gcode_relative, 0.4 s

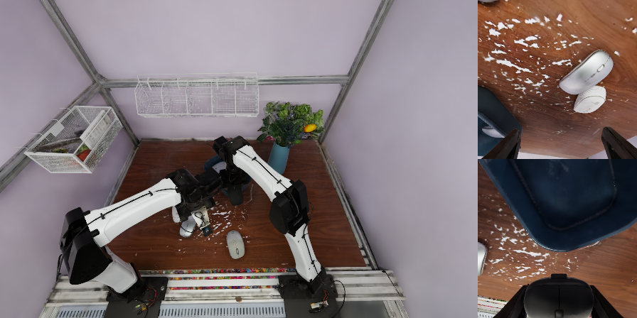R 341 -39 140, 0 4 -100, 24 -97 -4, 56. L 242 103 136, 17 13 -98, -48 88 3, 82. Camera -46 -59 798, 63 0 -78, -1 -100 0

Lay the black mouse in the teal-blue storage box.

T1 G91 G1 X20.4 Y3.0 Z-0.9 A-2.9 B-3.2 C10.8 S35.7
T2 G91 G1 X24.8 Y32.6 Z-3.5 A-0.2 B1.8 C10.8 S82.9
